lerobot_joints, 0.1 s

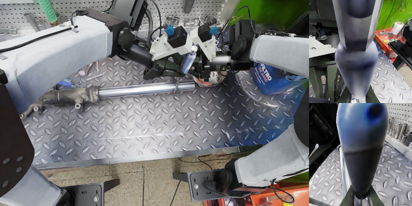R joints -10 103 60 -33 -72 -68, 352 -128 128, 23 92 -31, 95 -28 -14, 21. L joints -30 109 82 -34 64 62, 292 -114 181, -27 -88 -39, -95 31 -5, 21. Camera 59 0 552, 37 -8 -93, -10 -99 5
{"right_j1.pos": -9.6, "right_j2.pos": 103.4, "right_j3.pos": 60.1, "right_j4.pos": -33.4, "right_j5.pos": -71.9, "right_j6.pos": -67.7, "right_grip.pos": 23, "left_j1.pos": -30.0, "left_j2.pos": 109.5, "left_j3.pos": 82.5, "left_j4.pos": -34.1, "left_j5.pos": 63.9, "left_j6.pos": 61.7, "left_grip.pos": 23}

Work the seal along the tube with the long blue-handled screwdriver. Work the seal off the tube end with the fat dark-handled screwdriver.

{"right_j1.pos": -10.7, "right_j2.pos": 102.7, "right_j3.pos": 58.9, "right_j4.pos": -33.0, "right_j5.pos": -72.3, "right_j6.pos": -67.7, "right_grip.pos": 0, "left_j1.pos": -30.6, "left_j2.pos": 110.6, "left_j3.pos": 83.8, "left_j4.pos": -34.7, "left_j5.pos": 64.1, "left_j6.pos": 61.3, "left_grip.pos": 0}
